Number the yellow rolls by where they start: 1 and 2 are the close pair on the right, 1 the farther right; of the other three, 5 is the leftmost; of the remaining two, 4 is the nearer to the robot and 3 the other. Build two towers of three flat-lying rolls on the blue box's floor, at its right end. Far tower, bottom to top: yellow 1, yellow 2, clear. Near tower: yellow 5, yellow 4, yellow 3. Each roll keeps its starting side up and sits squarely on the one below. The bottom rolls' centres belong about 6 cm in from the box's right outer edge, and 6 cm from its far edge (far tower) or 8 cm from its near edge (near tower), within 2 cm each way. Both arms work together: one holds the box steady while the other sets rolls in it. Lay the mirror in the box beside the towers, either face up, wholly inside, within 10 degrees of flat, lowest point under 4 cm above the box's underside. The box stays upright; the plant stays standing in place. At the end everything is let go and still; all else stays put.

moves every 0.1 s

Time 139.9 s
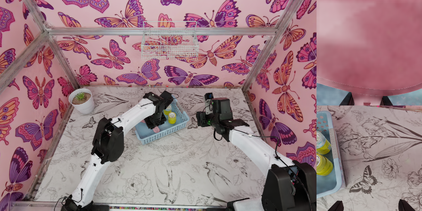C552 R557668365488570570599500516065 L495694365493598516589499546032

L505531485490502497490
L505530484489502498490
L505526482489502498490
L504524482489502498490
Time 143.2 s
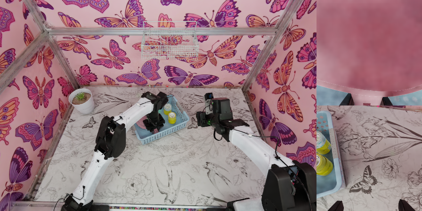C552 R557668365488570570599500516065 L497702361507599491589498546032

L494501497493501500490
L493500498493500500490
L492500499492500499490
L493500498492500499490
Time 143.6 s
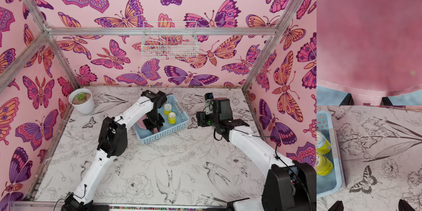C552 R557668365488570570599500516065 L497702360509598484589499545032

L494500498494500500490
L494500498497499501490
L493501499
L493501499
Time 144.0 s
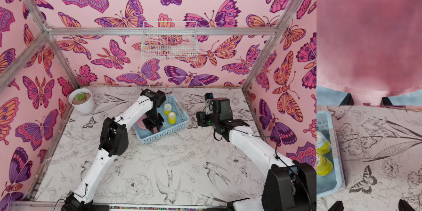C552 R557668365488570570599500516065 L497702360510598481590499544032

L494501499
L494501499
L494501499
L494501499
L494501499
L494501499
L493501499
L493501499
